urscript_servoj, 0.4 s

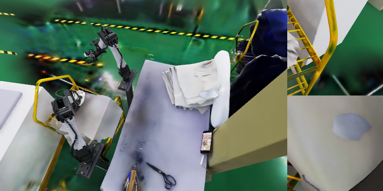R joints 134 144 90 -22 -12 53, -368 -18 -105, -33 3 -94, 93 -13 -33, 7. L joints 150 118 55 4 -61 -76, -414 408 47, -66 -63 -40, -75 57 35, 51. Camera 387 -390 1143, -15 48 -86, 95 31 1
servoj([2.3450, 2.5142, 1.5708, -0.3757, -0.2138, 0.9321]) # right
rq_move(234) # right
servoj([2.6189, 2.0520, 0.9652, 0.0747, -1.0619, -1.3269]) # left
rq_move(115) # left

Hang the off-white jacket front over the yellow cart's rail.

servoj([2.3461, 2.5192, 1.5759, -0.3723, -0.2168, 0.9234]) # right
rq_move(255) # right
rq_move(116) # left
